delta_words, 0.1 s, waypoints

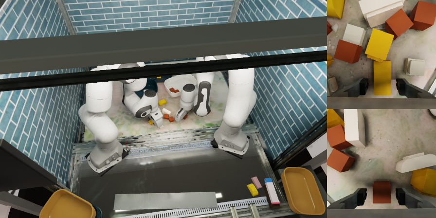R 147 1160 798, -1 100 0, 61 1 80, 52. L -79 1167 757, -1 100 -1, 59 -1 -80, 51. Camera 1191, 0 81 59, 100 0 0

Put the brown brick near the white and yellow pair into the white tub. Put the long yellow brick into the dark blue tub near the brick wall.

R left 1 down 10 away 1 ccw 1 open 1 L right 6 down 12 away 7 tipaway 1 open 2
